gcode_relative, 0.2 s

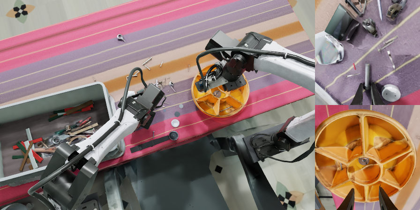R 250 -253 108, 0 0 -100, 100 5 0, 35. L 262 62 16, 22 0 -98, -68 -72 -15, 11. Camera 56 60 908, 24 -9 -97, -34 -94 0

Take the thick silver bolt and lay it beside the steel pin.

T1 G91 G1 X-2.4 Y9.0 Z4.7 A1.0 B-3.3 C3.1 S34.3
T2 G91 G1 X3.8 Y-7.6 Z19.7 A-0.8 B0.7 C-0.6 S0.0
